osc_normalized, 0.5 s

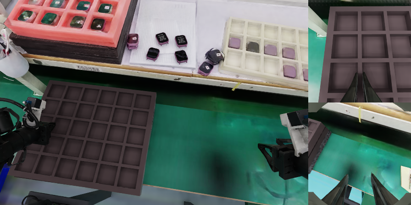R 289 -319 248, 54 20 -82, 34 -94 -1, 50. L 284 372 110, 58 -2 -82, 0 -100 2, 9. Camera 170 -23 699, 40 6 -92, 14 -99 0

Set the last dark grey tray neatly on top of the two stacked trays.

[0.000, 0.000, 0.000, 0.000, 0.000, 0.000, -0.09, -0.001, 0.014, -0.003, 0.000, 0.000, 0.000, 1.00]
